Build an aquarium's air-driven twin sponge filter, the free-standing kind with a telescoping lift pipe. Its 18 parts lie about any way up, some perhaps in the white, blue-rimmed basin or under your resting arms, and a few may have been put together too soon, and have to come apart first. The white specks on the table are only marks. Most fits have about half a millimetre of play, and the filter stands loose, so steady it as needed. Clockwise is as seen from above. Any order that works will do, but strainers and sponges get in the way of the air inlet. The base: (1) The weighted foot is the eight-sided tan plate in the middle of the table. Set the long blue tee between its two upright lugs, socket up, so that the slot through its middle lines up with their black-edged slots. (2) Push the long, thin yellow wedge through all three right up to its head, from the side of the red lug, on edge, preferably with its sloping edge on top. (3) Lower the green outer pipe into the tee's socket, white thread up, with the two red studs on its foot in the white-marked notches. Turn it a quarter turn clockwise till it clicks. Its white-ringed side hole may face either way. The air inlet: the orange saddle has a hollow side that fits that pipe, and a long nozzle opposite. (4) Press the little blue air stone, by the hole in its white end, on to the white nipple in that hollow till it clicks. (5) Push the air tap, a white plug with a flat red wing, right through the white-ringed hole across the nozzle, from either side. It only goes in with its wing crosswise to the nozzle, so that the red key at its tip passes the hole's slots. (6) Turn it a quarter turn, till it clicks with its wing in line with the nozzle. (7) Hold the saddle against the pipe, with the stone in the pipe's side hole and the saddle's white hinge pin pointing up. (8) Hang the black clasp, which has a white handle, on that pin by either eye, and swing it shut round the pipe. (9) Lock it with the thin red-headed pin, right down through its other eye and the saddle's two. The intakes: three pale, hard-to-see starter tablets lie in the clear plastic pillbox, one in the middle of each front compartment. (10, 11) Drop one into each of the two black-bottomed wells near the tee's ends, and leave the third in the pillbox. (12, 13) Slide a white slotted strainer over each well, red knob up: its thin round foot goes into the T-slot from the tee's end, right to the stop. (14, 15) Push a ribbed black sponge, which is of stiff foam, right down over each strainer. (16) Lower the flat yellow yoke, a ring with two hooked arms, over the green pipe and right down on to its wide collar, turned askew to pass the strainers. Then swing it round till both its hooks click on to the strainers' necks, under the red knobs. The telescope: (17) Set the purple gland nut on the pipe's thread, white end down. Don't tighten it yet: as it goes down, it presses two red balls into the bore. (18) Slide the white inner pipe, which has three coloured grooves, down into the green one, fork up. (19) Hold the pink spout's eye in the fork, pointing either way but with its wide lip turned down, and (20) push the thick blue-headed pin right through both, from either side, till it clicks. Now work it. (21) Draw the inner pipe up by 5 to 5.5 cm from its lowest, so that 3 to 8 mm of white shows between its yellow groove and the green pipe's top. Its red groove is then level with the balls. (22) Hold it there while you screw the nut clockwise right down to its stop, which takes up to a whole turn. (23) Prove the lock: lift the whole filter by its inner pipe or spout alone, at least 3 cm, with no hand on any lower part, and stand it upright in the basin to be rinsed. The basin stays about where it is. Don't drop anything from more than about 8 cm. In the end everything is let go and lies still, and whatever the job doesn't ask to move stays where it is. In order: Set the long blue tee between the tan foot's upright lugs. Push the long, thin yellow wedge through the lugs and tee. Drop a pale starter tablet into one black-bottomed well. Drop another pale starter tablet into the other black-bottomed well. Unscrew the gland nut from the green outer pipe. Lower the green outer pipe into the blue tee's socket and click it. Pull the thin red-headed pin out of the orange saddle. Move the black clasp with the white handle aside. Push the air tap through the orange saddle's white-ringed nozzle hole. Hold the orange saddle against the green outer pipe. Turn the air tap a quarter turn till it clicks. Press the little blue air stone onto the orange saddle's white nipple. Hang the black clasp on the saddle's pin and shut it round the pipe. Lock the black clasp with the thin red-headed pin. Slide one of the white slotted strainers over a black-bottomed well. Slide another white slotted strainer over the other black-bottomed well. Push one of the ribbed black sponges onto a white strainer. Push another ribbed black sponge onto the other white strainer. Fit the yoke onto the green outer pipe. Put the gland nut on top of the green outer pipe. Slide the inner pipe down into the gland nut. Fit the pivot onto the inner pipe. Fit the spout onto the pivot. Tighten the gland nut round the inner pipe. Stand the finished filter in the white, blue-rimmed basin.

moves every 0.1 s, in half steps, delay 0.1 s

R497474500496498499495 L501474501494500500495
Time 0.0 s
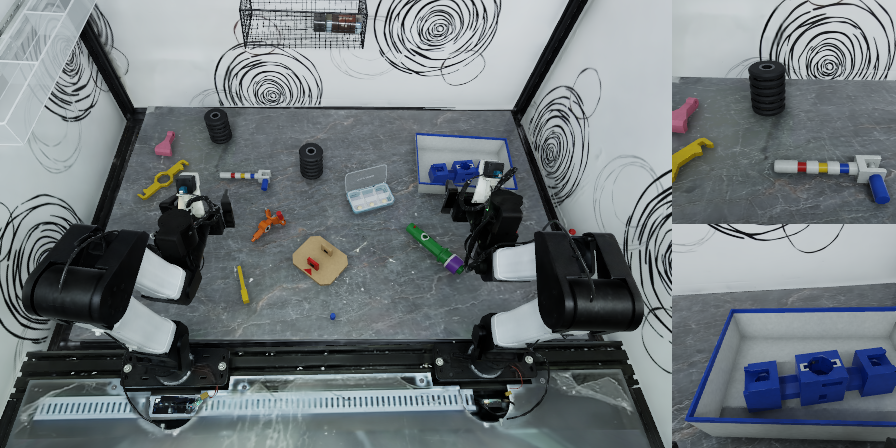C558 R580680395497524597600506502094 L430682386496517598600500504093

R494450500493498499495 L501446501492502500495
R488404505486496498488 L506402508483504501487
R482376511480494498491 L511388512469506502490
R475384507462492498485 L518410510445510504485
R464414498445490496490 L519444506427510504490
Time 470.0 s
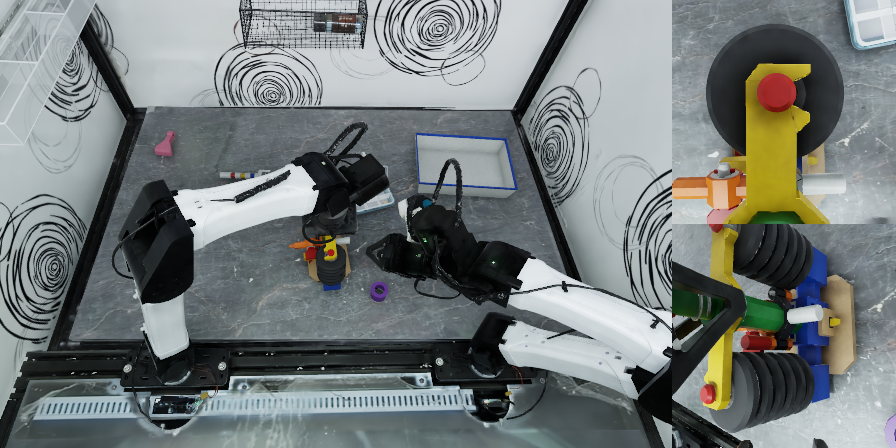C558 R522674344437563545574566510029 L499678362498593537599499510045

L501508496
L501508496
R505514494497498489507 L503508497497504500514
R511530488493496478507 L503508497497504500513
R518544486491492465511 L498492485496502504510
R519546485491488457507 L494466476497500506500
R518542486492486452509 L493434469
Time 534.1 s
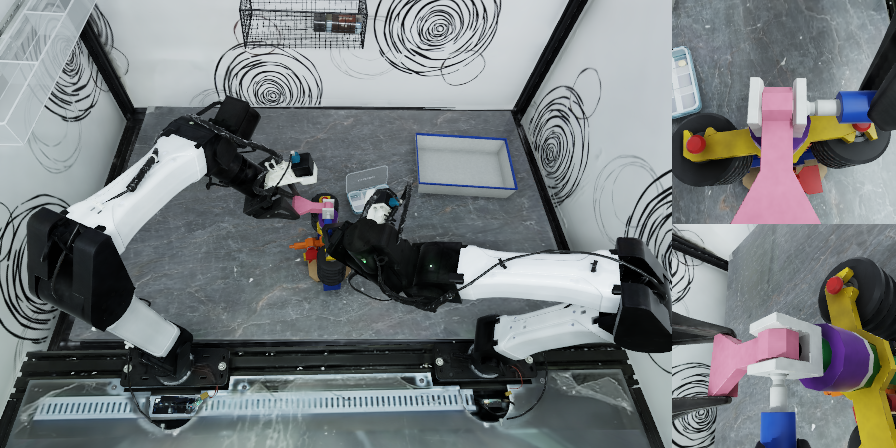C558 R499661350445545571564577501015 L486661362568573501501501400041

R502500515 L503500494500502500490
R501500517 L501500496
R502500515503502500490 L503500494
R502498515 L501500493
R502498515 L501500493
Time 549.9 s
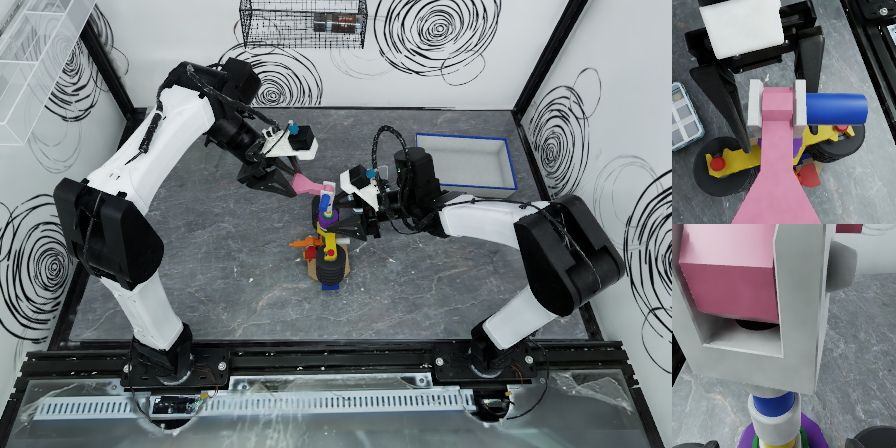C558 R498668362404525491492507599058 L486648365567573487480501402041

R503506484502454504500
R506508481502462504500
R507510480502466504500
R508510483503470505500
R508510485500478506500
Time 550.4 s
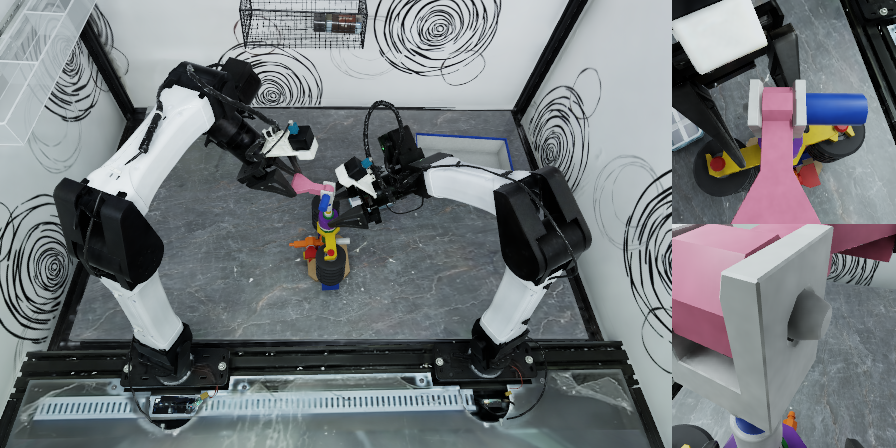C558 R497667363409526468467500594058 L486648365567573487480501402041

R510510482496486504500
R510510480492492503500
R506506487492496503500
R503504494492498503500
R501504496492498503500
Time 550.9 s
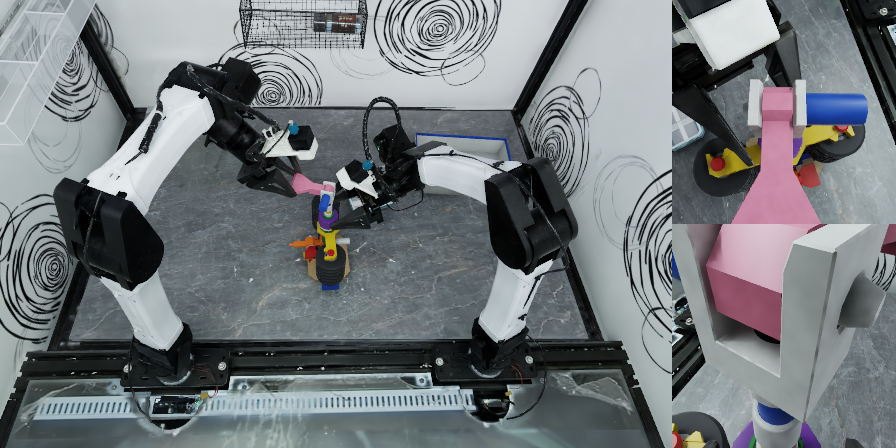C558 R498667361410526464462498592058 L486648365567573487480501402041

R500504497493498502500
R500506497
hold
hold
hold
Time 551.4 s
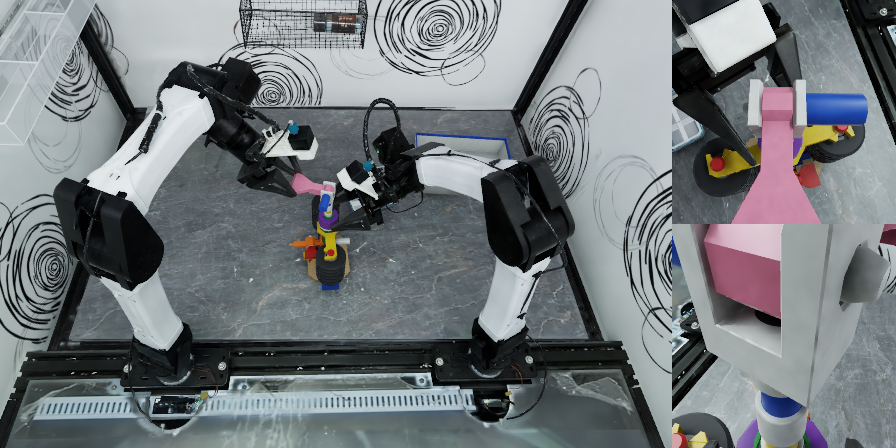C558 R498668361411523462461501592058 L486648365567573487480501402041

hold
hold
R499494507507502504469
R498490514513502506469
R494498522520512505482
R492506527524522503489
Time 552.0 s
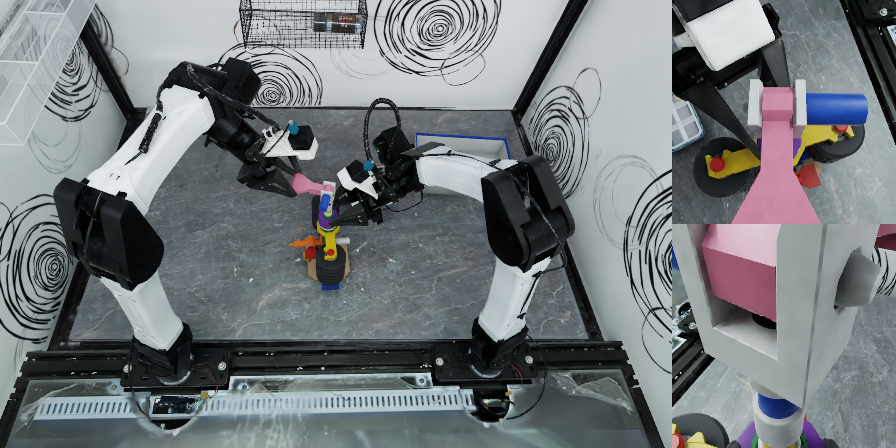C558 R497668361410523463462500592038 L486648365567573487480501402041

R493504529523538502489
R493502532518550500489
R495506533511560497490
R498510533503566494490
R500514533498570493490
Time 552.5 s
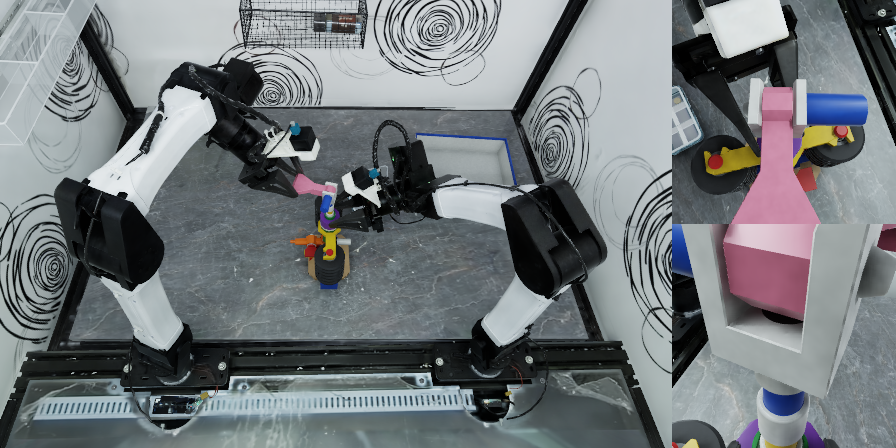C558 R498668361404522484482496598038 L487648364567573486479501402041

R503518530493572493490
R507520528493572493490
R510522528490572493490
R513522528490572493490
R517524526491574495490
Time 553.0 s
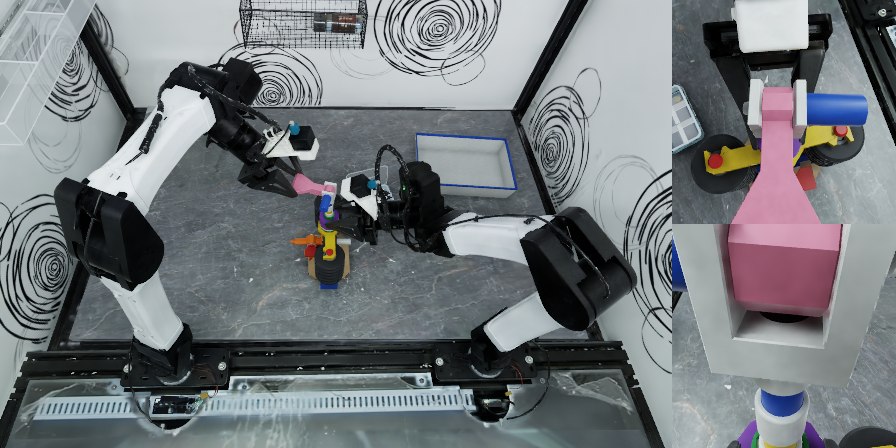C558 R498668362404524516516497599038 L486648365567573487479501402041

R521524524491574495490
R525526523493572496490
R525526520493570496490
R524526516493566496490
R516520506493552499490
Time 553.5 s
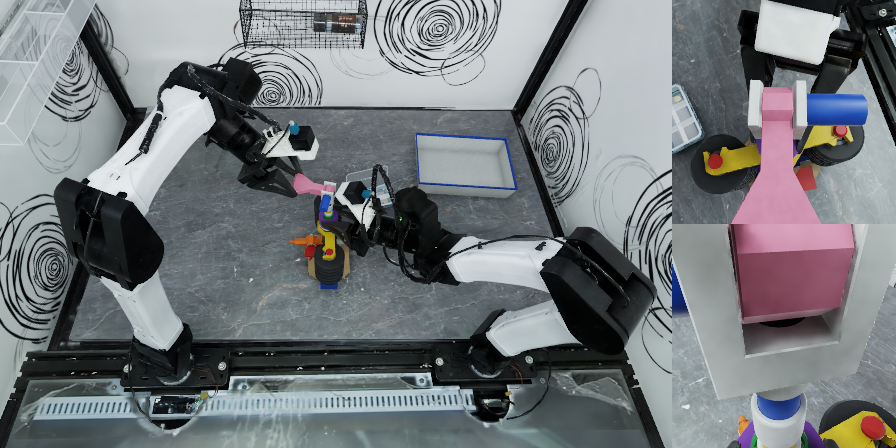C558 R498669363414524544545497589038 L486648365567573487480501402041

R510514495493536502490
R507502495496520504522
R505492494498508509522
R502492489499494507515
R501488487500482508500
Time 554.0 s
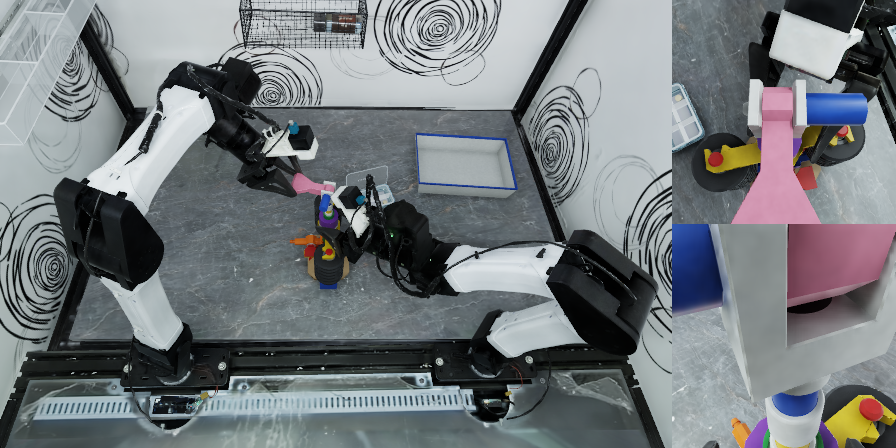C558 R498670362420526554556500583058 L486648365567573487480501402041

R501488484500468508500
R503488484502458507500
R502488480503450505500
R499488480506446505500
R496484483506444505500
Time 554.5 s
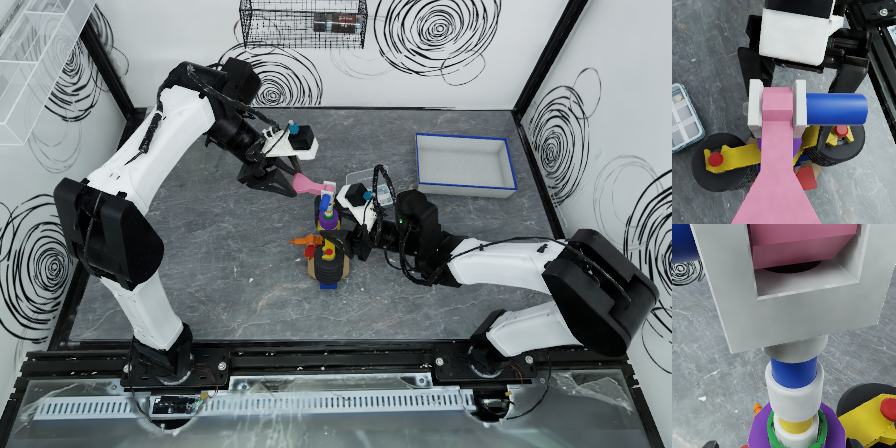C558 R499671360410527533535506593058 L486648365567573487480501402041

R495480485507444507500
R496482483506446508500
R499488480505446507500
R502494480500448506500
R503494481499448504500
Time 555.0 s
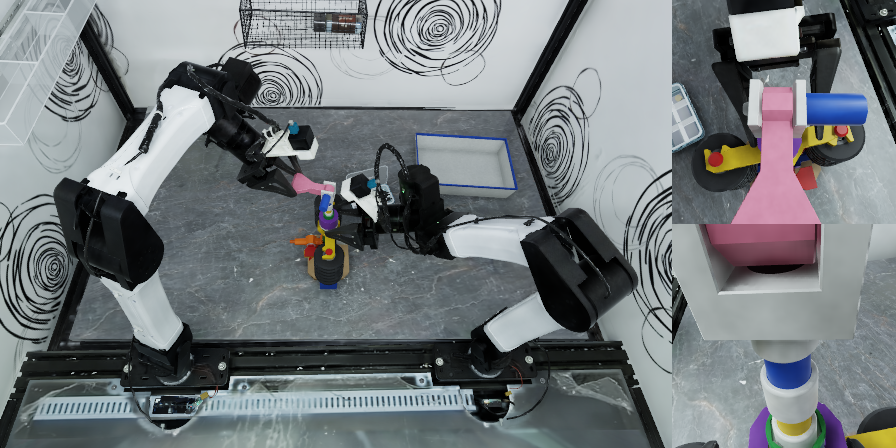C558 R499671360403525502504509600058 L486648365567573487480501402041

R505494486500450503500
R507496490501454501500
R505498491506458503500
R505500491507460504500
R505502488507466504500
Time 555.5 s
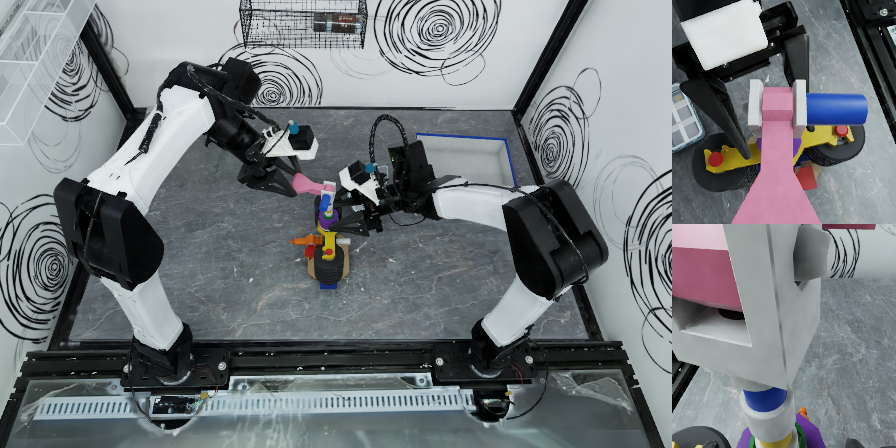C558 R498668362406524476477507597058 L486648365567573487480501402041

R505502488510470504500
R505502488510474504500
R506504487509482502500
R508506485504488501500
R510506482500494500500
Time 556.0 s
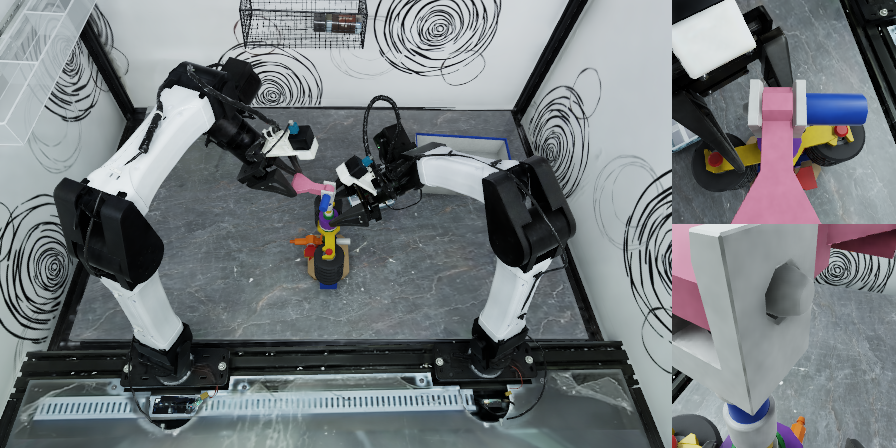C558 R497668363410523464463501593058 L486648365567573487480501402041

R507504490
R503502494
hold
hold
hold
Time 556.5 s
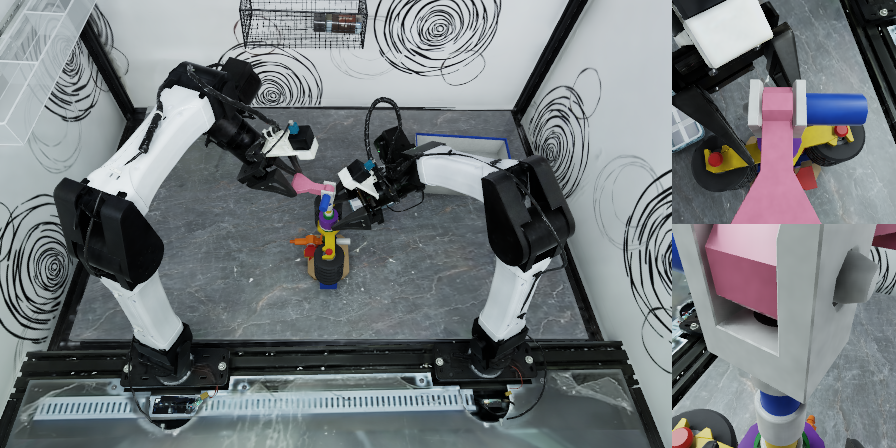C558 R498668361410523462461500592058 L486648365567573487480501402041

R499502507506502503468
R498500514513504504468
R493504523519512503483
R490510529523520502490
R492508530523538499490
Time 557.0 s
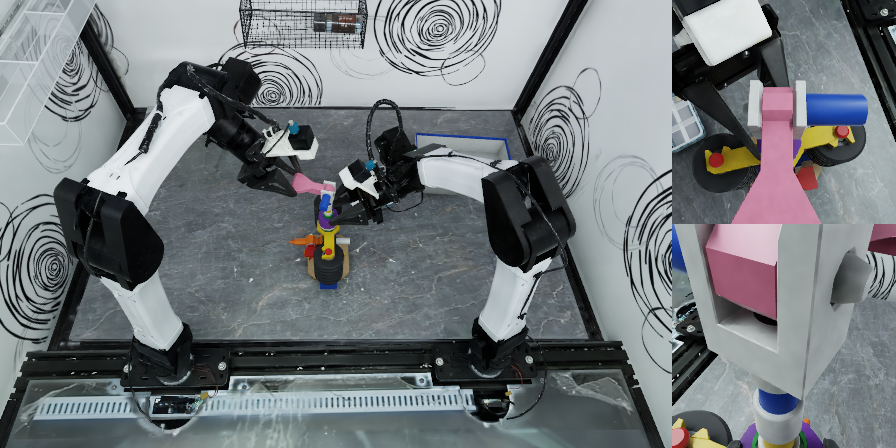C558 R498668362409521464462498593038 L486648365567573487480501402041

R492506533518552498490
R496508534510562492490
R498512536498568490490
R500518533491570492490
R503522532488574492490
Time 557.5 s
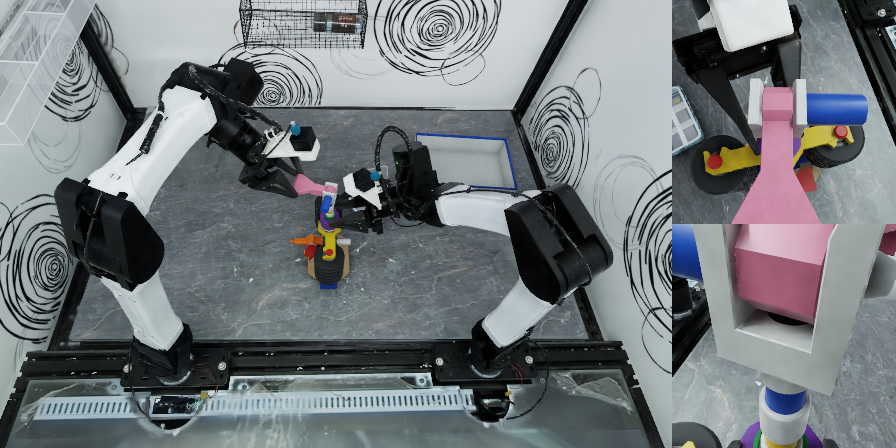C558 R499668361403522489487494599038 L487648364567573486479501402041

R509524532488576492490
R512528532487576491490
R514530532487576491490
R519530530488576492490
R523530531490576493490
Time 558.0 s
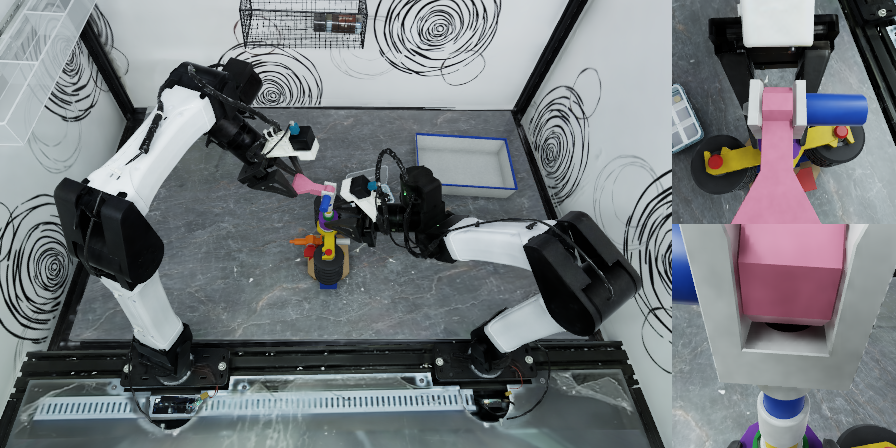C558 R498668362405523521521497598038 L486648365567573487479501402041

R527532530490576493490
R527532524490574493490
R528532520490570493490
R520526510490554496490
R513520501490538499490
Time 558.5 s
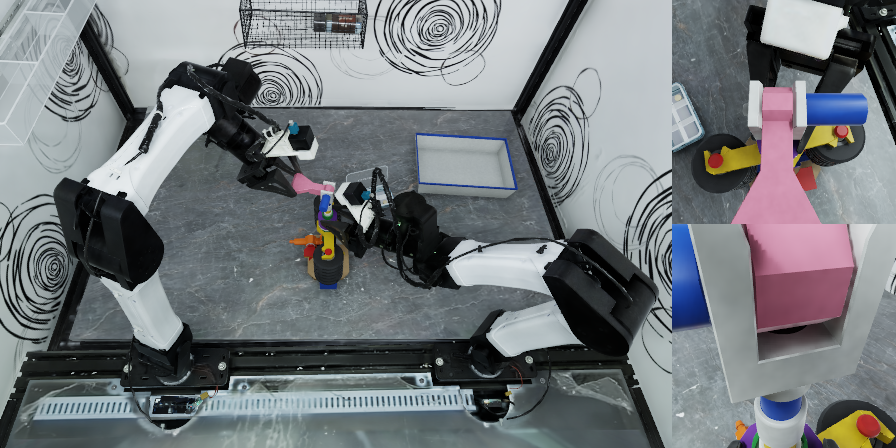C558 R498668363415523548549498587038 L486648365567573487480501402041

R510510501493524502522
R508500500496512504522
R505498494497496506515
R500488492500486508500
R499486486500470508500
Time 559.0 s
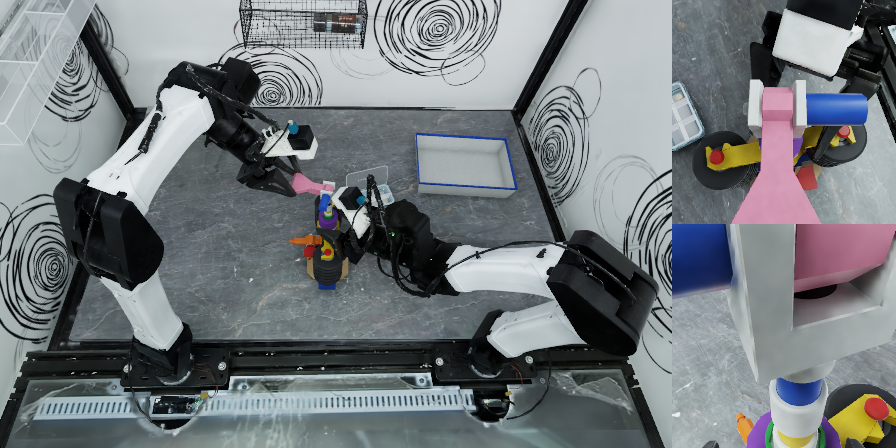C558 R498670361418526552554501584058 L486648365567573487480501402041

R501488484502460507500
R502488486503452508500
R498484485505448507500
R494478486506446508500
R491470486508446510500
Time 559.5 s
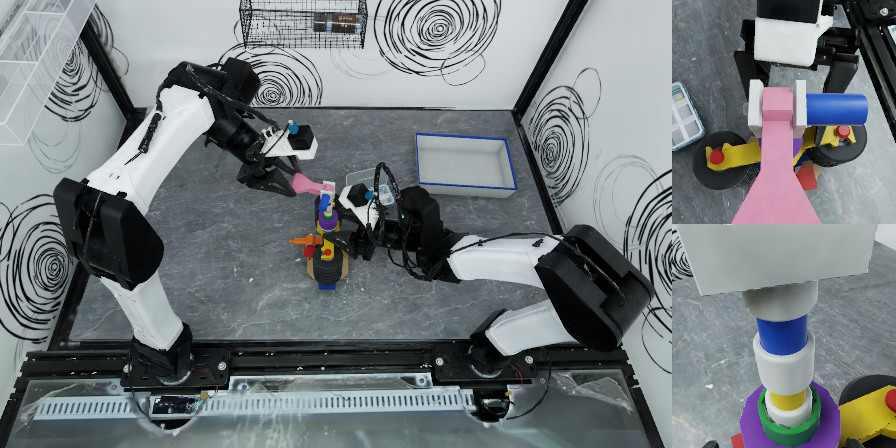C558 R500673361408528527530507595058 L486648365567573487480501402041

R495474485508446510500
R499482483505446507500
R502486483500446506500
R502490483499448504500
R504492487499450504500
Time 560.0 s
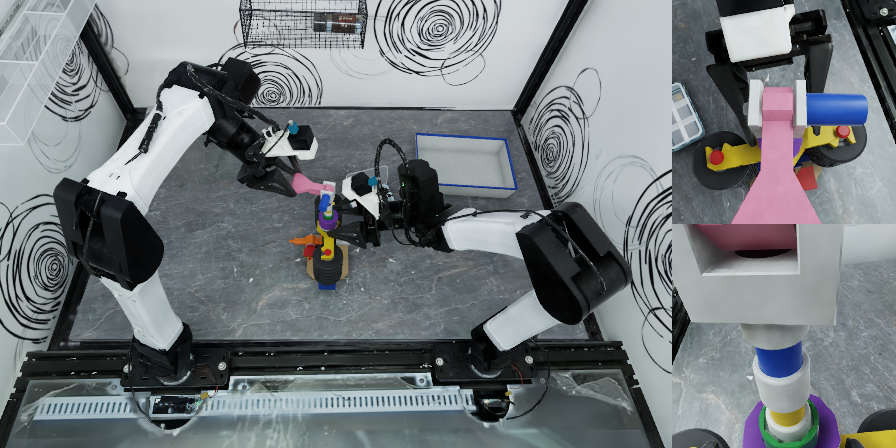C558 R499671361403525496498510600058 L486648365567573487480501402041

R504494490502454504500
R504492493506458505500
R504492493509460505500
R504494490510466504500
R502498491510470504500
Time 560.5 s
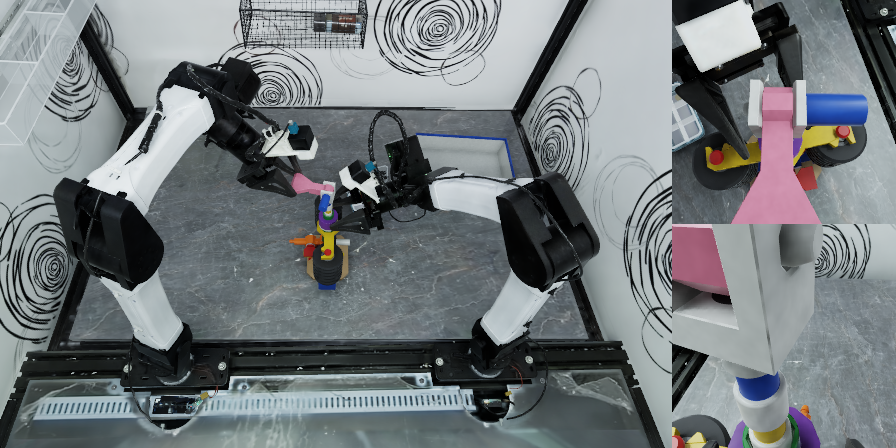C558 R498668363407523472472506596058 L486648365567573487480501402041

R505500488512474505500
R505502488507482504500
R508502485504490501500
R508500485
R504498493
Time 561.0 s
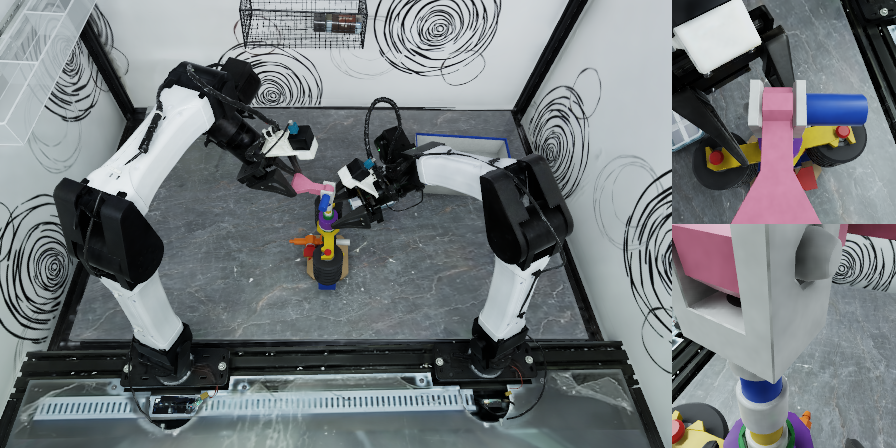C558 R498669362410523463462501593058 L486648365567573487480501402041

R501496496
R500496500
R500496500
R499496501
R499496501
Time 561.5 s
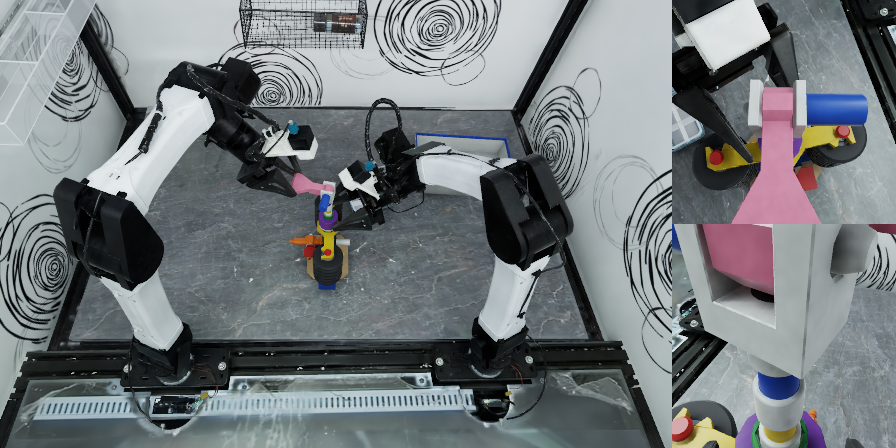C558 R498669362410524462461501592058 L486648365567573487480501402041

R499496501
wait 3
R495496503507500504468
R488492508516500506468
R487498518520510505483
R489506528524522503489
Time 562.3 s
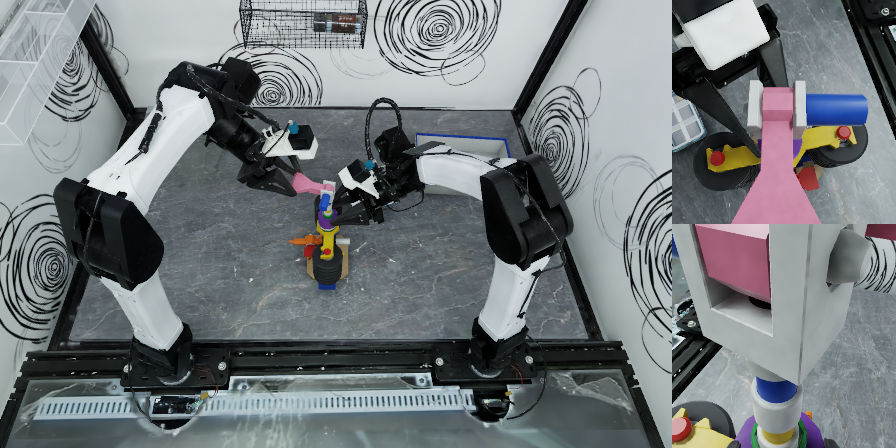C558 R498669362410523463462500592038 L486648365567573487480502402041

R490502529524538503489
R490502532518550500489
R492506530510558498490
R493510532500564494490
R498514533495568493490
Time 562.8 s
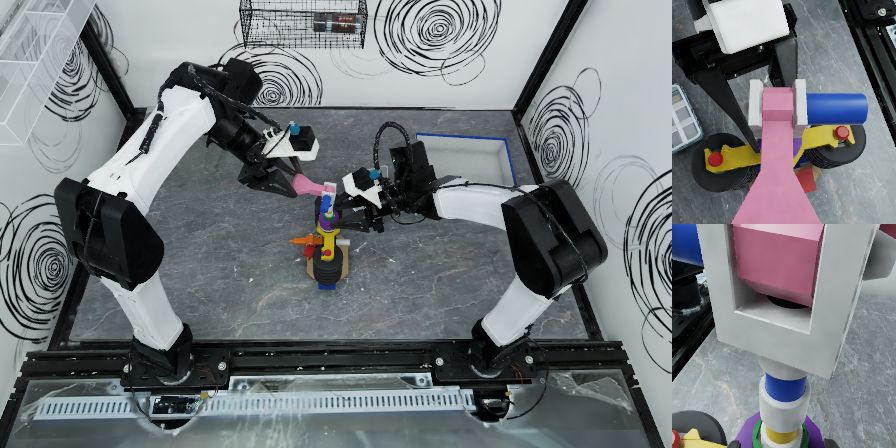C558 R499668361404522484483495598038 L486648364567573486479501402041

R500518530493570493490
R505522531491572495490
R509524529490572493490
R513526530491574495490
R516526530493574493490
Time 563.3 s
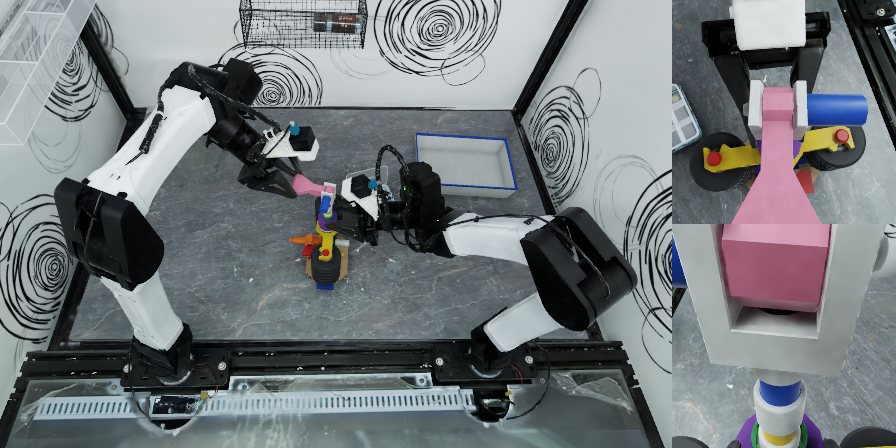C558 R498669362404524512512497599038 L486648364567573486479500402041

R520528531493574493490
R523528531493574493490
R524528527494572495490
R525528523494570495490 L504498501
R518522513494556497490 L504498501
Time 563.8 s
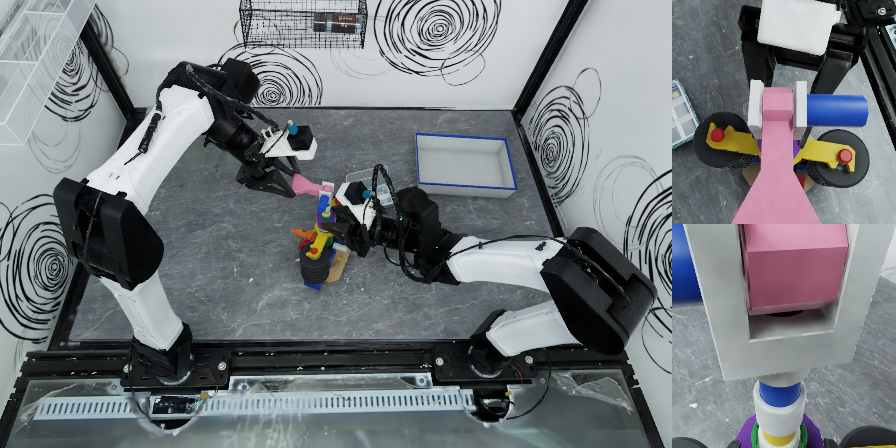C558 R498669362413524542543499590038 L485648365567573486480500402041

R510516504496540499490 L504498501
R509508505497524503521 L506498500
R507498504500514506521 L506498500
R503498497500498506515 L504498498
R501498493500486506500
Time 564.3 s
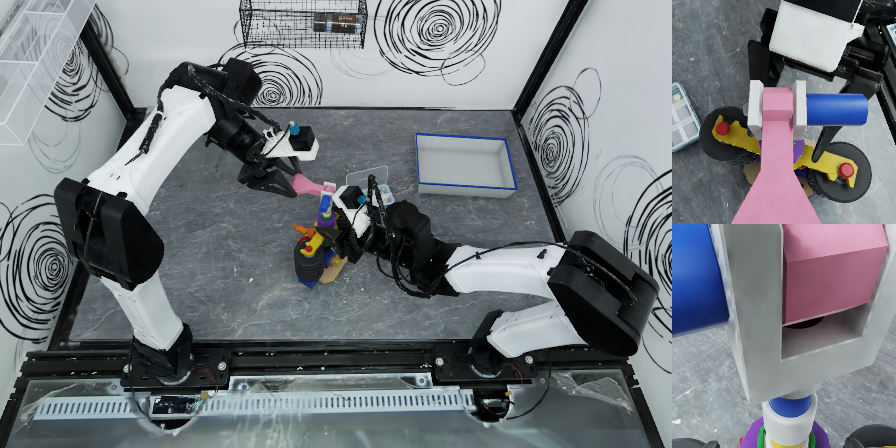C558 R498669361419525553555501583058 L486648365567573487479501402041

R502498489502470504500
R504500487502458504500
R502502486503450503500
R499502483504446501500
R496496483504444501500
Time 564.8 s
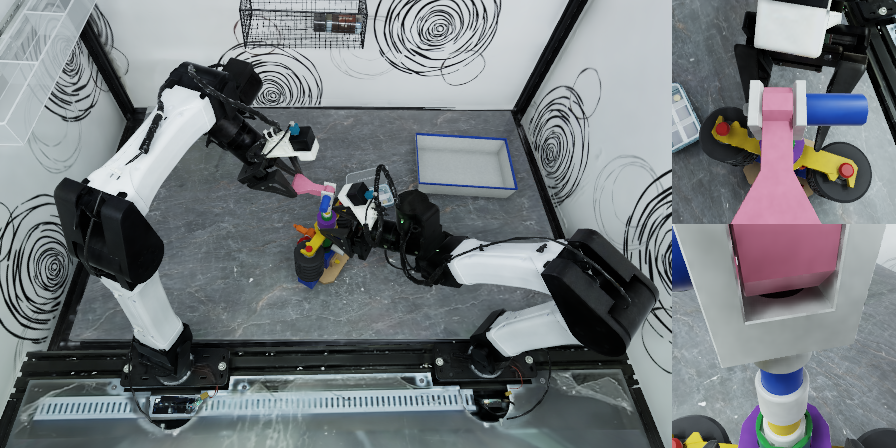C558 R499671361409526533535505593058 L486648365567573487479501402041

R496490483506446503500
R496494483503446503500
R500502482501446501500
R502508483497448500500
R506510481494448500500
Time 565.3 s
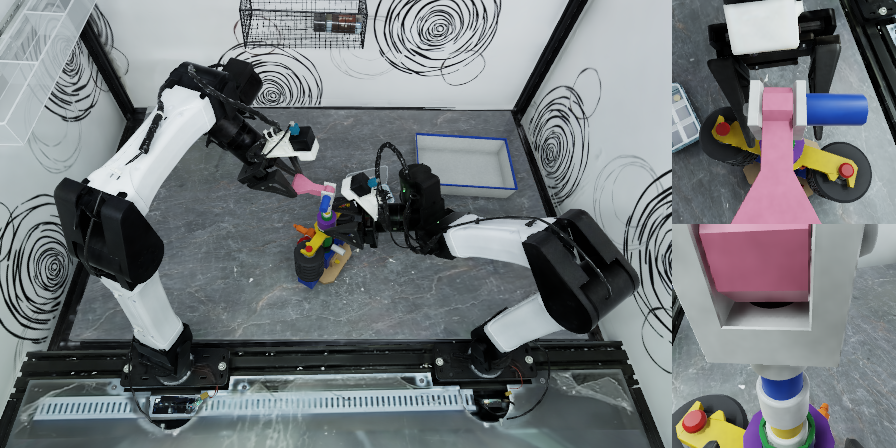C558 R499669361403524503505507600058 L486648365567573487479501402041

R505508486497450500500
R507510490500454500500
R505508494504454501500
R505508494507454501500
R504510493510460504500
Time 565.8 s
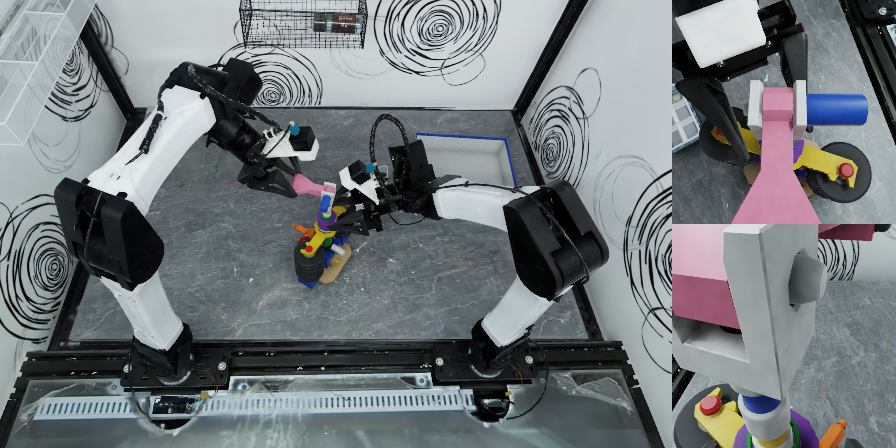C558 R497667363406524475476505597058 L486648365567573487479501402041

R506514487510466504500
R510516482506478503500
R512516484503488500500
R512516484499494499500
R507512490
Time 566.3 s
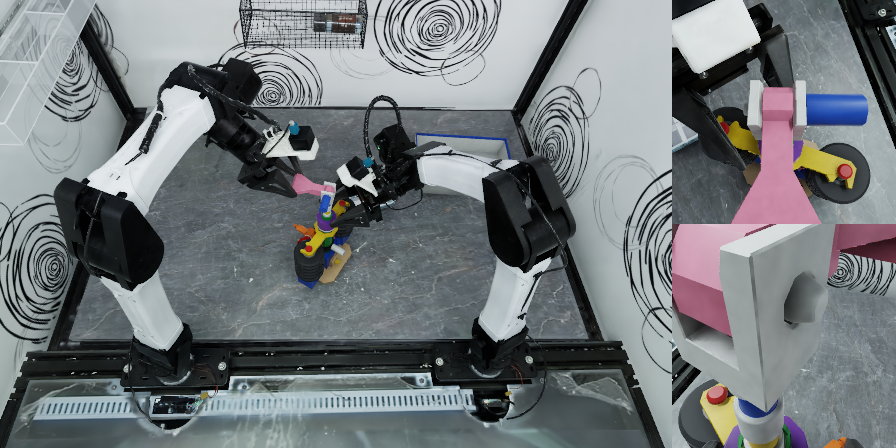C558 R498667362410523463462500593058 L486648365567573486480501402041

R504510496
R503510497
R501510499
R500508500
R500504500
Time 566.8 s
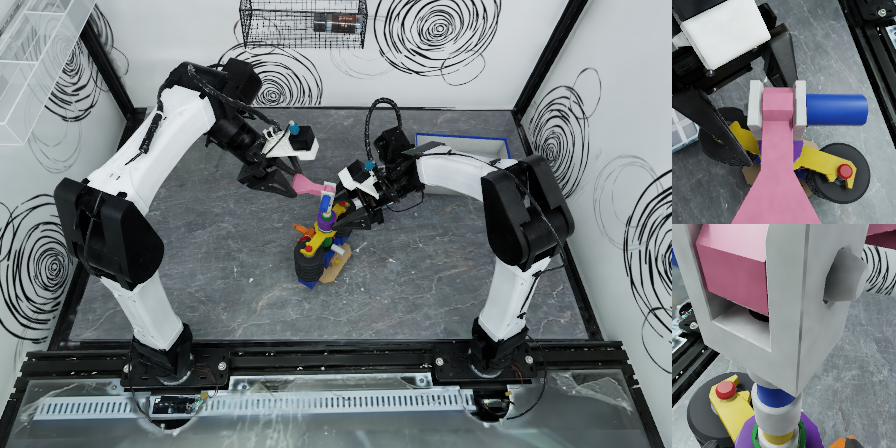C558 R498668361410523462461500592058 L486648365567573486480501402041

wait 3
R509498505500502500500
R516494509500506500500
R529488513500508500500
R535482512500510500500
R537478506500510500500
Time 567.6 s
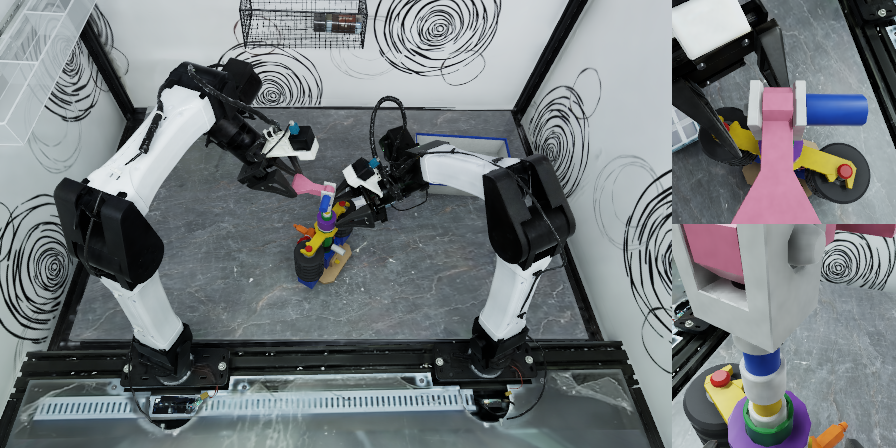C558 R502669364409523466465502594058 L486648365567573486480501402041

R534474501503508500500
R531470493504506501500
R521474489
R518478486504504501500
R518480486
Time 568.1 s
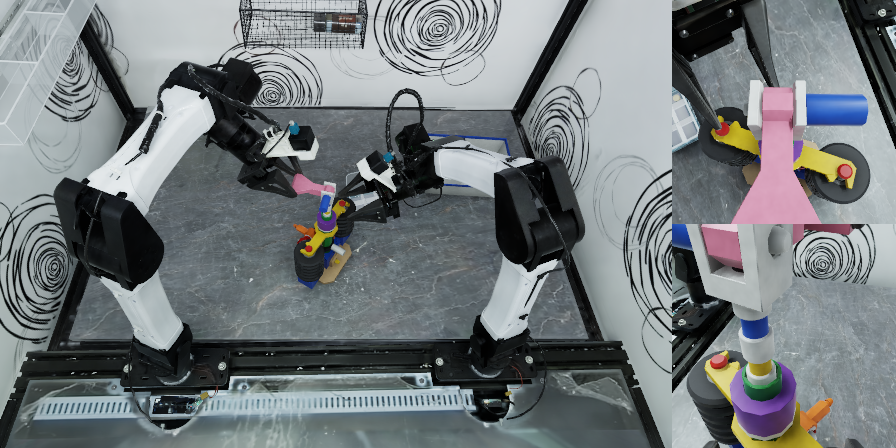C558 R507666366407523470470502595058 L486648365567573486480501402041

R519480488503504500500
R521478492
R519478490504504501500
R515480489
R511480488
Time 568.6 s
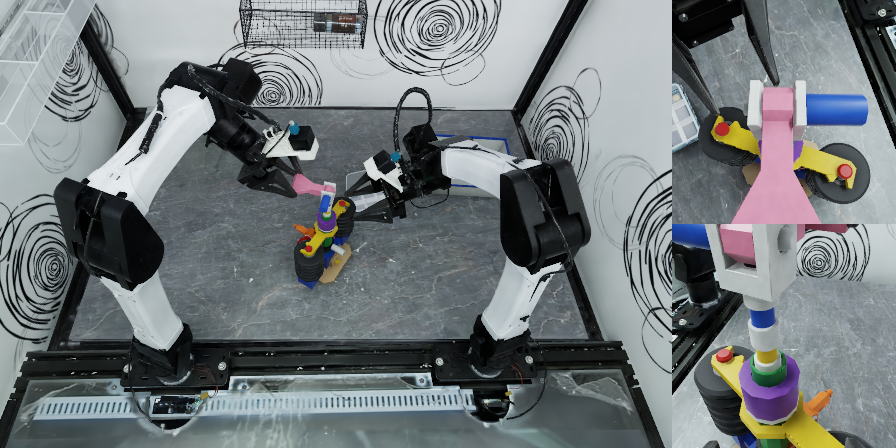C558 R510666366407524473473502596058 L486648365567573486480501402041

R506484487
R504486487
R504486487
R504486487
R504488490
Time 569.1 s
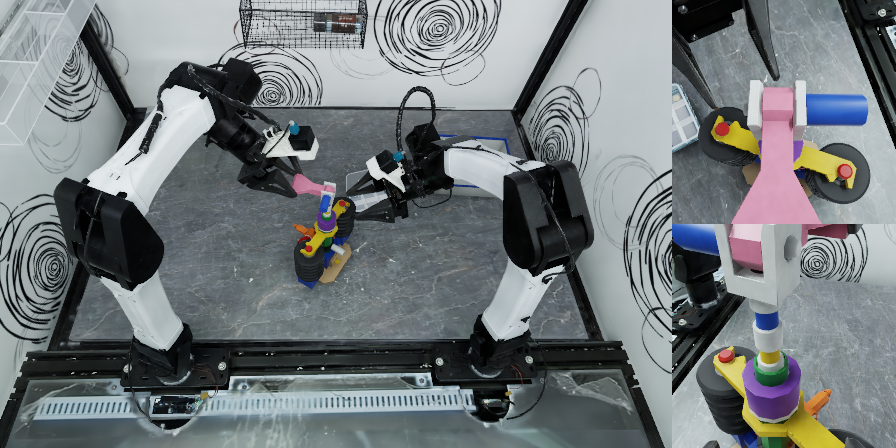C558 R510664366407523473473501596058 L486648365567573486480501402041

R503494494
hold
hold
hold
hold
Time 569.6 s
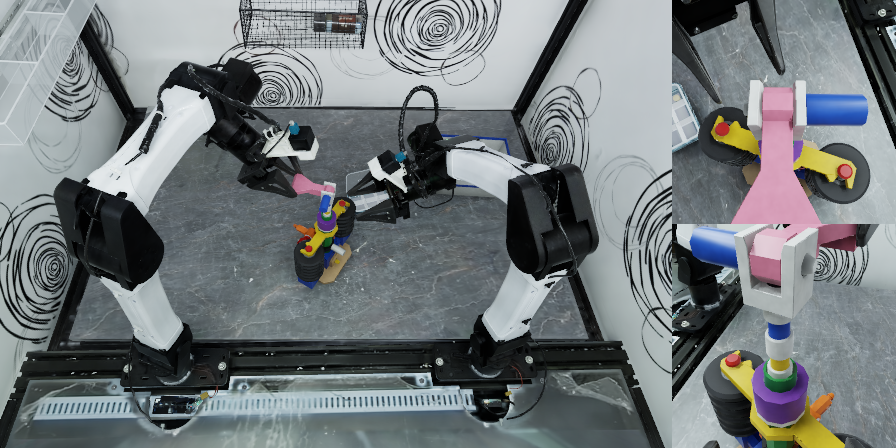C558 R511663365407523473473500596058 L486648365567573486480501402041

hold
R496498504504502501500
R492494506510504504500
R492488506512506505500
R490480508513510506500
R491478510510512507500
R489480512509514505500
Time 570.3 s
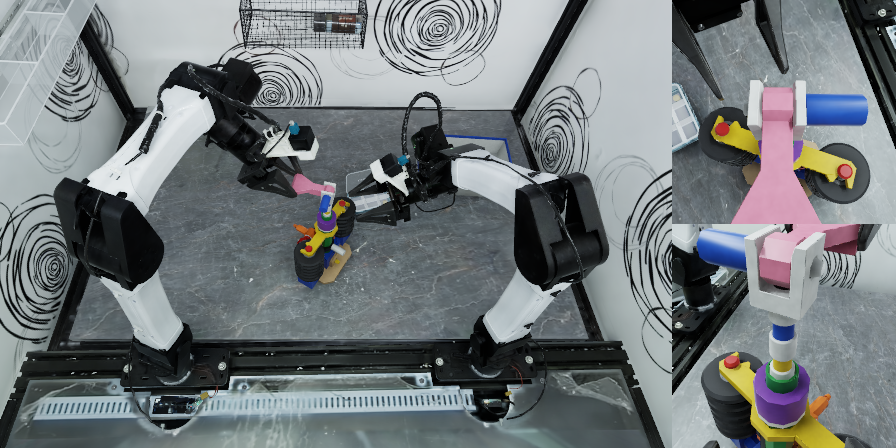C558 R511662364405522478477497597058 L486648365567573486480501402041

R487478515509516505495
R484478515509518505495
R482474517509524505494
R480470520510528507500
R479466524510536509494
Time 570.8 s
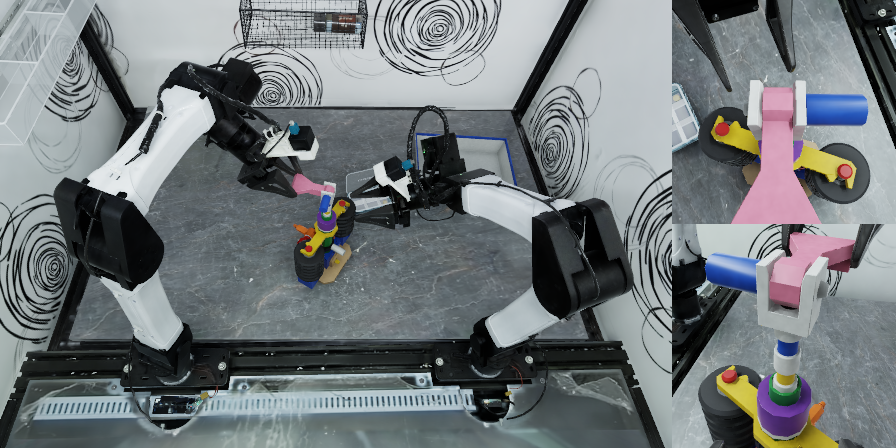C558 R511661362403519487486496599051 L486648365567573486480501402041

R475462528509544511500
R469462526506552514500
R465460525504556520500
R461468519500550518500
R466472520498542517500
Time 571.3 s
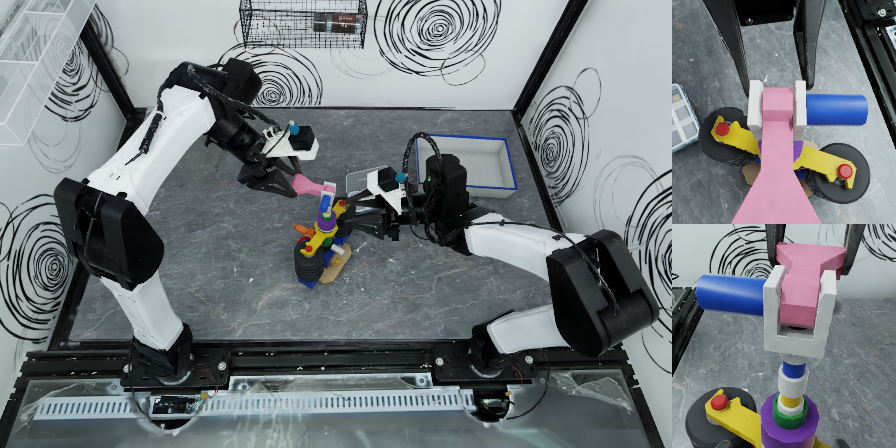C558 R506661359402516508507498600047 L486648365567573486480501402041

R474470525501532514500
R477470528503524511500
R477472528506518511500
R474476523506512508500
R479478524506510508500
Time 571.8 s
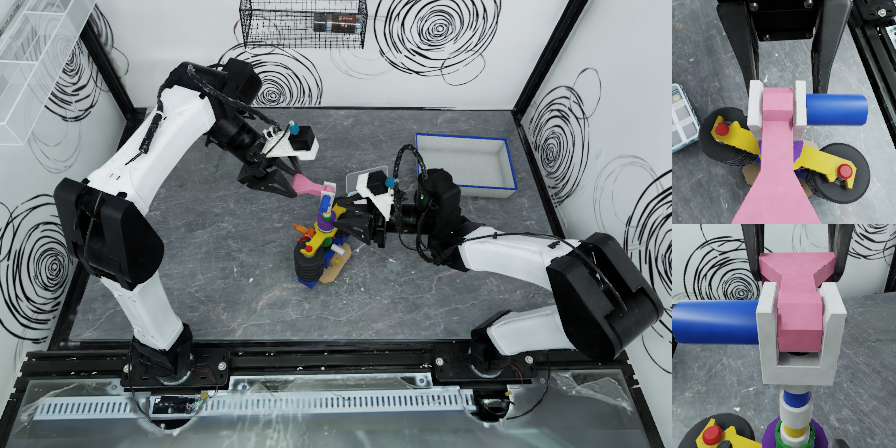C558 R502661359402514516516502599047 L486648365567573486480501402041

R477480525507510507500
R476476527509510508500
R472472526509508508500
R470470527510508509500
R476466527510508509500
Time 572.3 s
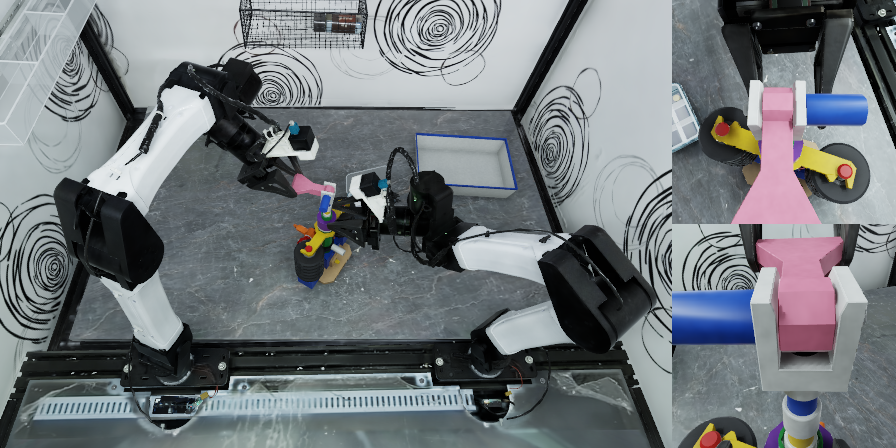C558 R499663359402516516516504599047 L486648365567573486480501402041

R480468525510508509500
R484466524510508509500
R484466524510508509500
R486468522510508509500
R487468523510508509500
R488472519509508508500
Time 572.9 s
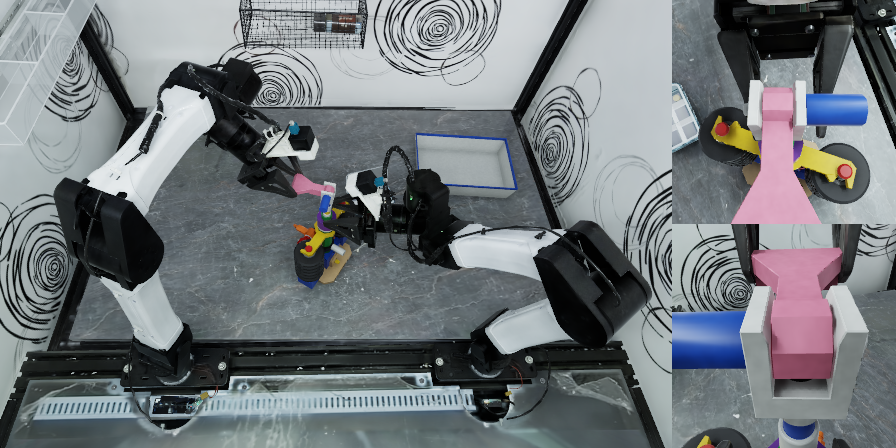C558 R498661360402514517517503598047 L486648365567573486480501402041

R494478513507506507500
R496488507504504504500
R500496503
hold
hold
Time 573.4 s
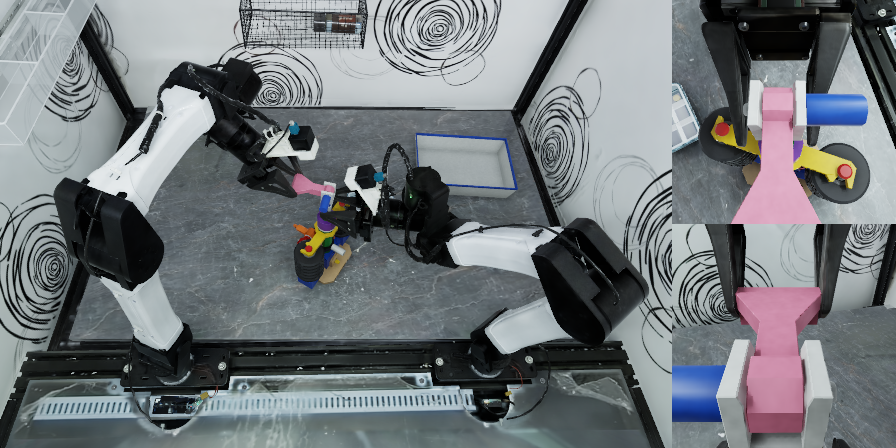C558 R497658362403510520520500598047 L486648365567573486480501402041

hold
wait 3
R501502499500498497460
R500502500501498499460
R500502500501500499480
R501502501500500500492
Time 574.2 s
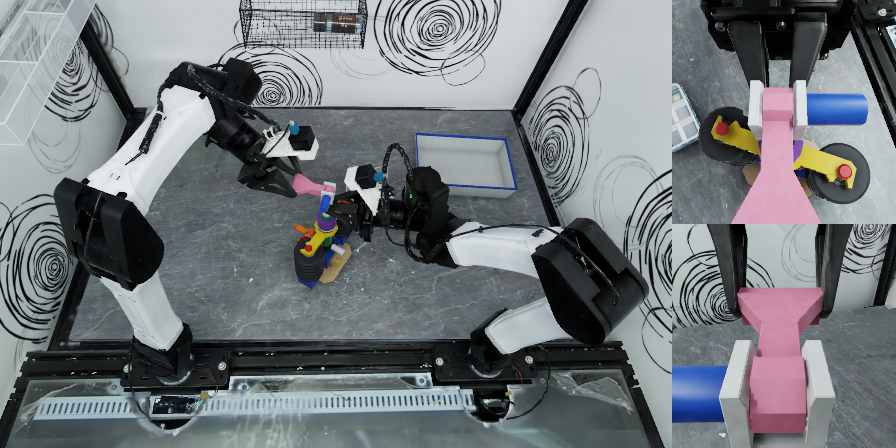C558 R497658362402511520520500598015 L486648365567573487480501402041

R501502501500500500492
R501502501500500500492
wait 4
L500500500500500500525
L500500500500500500525
L500500500500500500518
hold
